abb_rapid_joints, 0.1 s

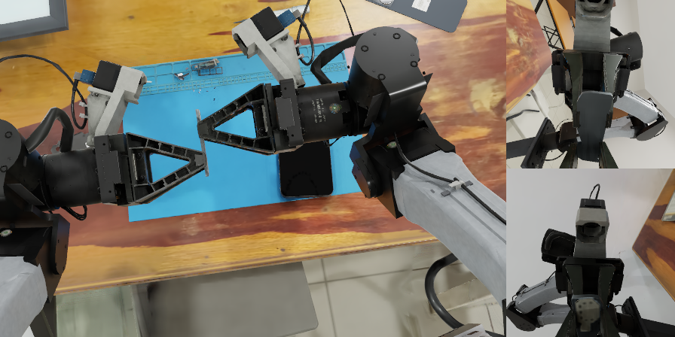R joints 15 82 43 37 -76 69, 274 13 271, -1 100 -1, 32 -1 -95, 21. L joints -7 74 34 40 83 -74, 246 33 261, 1 -100 0, -27 0 96, 19. Camera 15 -6 838, 35 -3 -94, -14 -99 -2
T_ROB_R: MoveAbsJ [15.1,82.3,43.4,37.0,-75.6,69.5], vmax, fine, tool0;
T_ROB_R: g_MoveTo 20.6;
T_ROB_L: MoveAbsJ [-6.9,73.9,33.6,39.9,82.7,-74.3], vmax, fine, tool0;
T_ROB_L: g_MoveTo 19.4;

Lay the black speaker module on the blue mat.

T_ROB_R: MoveAbsJ [15.1,82.3,43.4,37.0,-75.5,69.5], vmax, fine, tool0;
T_ROB_R: g_MoveTo 10.5;
T_ROB_L: MoveAbsJ [-6.9,73.9,33.6,39.9,82.6,-74.2], vmax, fine, tool0;
T_ROB_L: g_MoveTo 10.7;
